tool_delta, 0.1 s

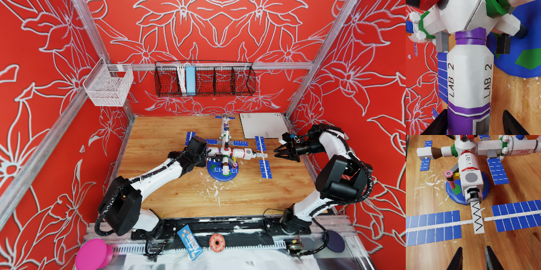R 367 669 443, -77 61 17, 21 0 98, 26. L 8 705 468, 32 68 66, -3 71 -71, 61. Camera 863, 0 77 64, 100 -1 0

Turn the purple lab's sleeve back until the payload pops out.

R526493482480507513499 L499496512503500501501
